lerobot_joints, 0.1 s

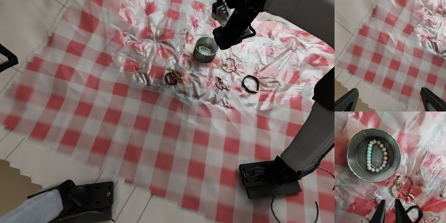R joints 15 120 106 -61 12 -4, 456 -218 112, 28 -12 -95, 27 -94 20, 15. L joints 13 76 98 -83 7 10, 275 356 315, 49 -1 -87, 2 -100 2, 92. Camera 64 58 554, 33 -8 -94, -11 -99 4
{"right_j1.pos": 15.3, "right_j2.pos": 120.1, "right_j3.pos": 105.6, "right_j4.pos": -60.8, "right_j5.pos": 11.5, "right_j6.pos": -3.8, "right_grip.pos": 17, "left_j1.pos": 13.3, "left_j2.pos": 75.9, "left_j3.pos": 98.3, "left_j4.pos": -83.4, "left_j5.pos": 7.5, "left_j6.pos": 10.3, "left_grip.pos": 100}

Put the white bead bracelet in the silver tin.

{"right_j1.pos": 15.9, "right_j2.pos": 114.9, "right_j3.pos": 101.2, "right_j4.pos": -56.1, "right_j5.pos": 12.5, "right_j6.pos": -2.9, "right_grip.pos": 17, "left_j1.pos": 13.3, "left_j2.pos": 75.9, "left_j3.pos": 98.3, "left_j4.pos": -83.4, "left_j5.pos": 7.5, "left_j6.pos": 10.3, "left_grip.pos": 100}
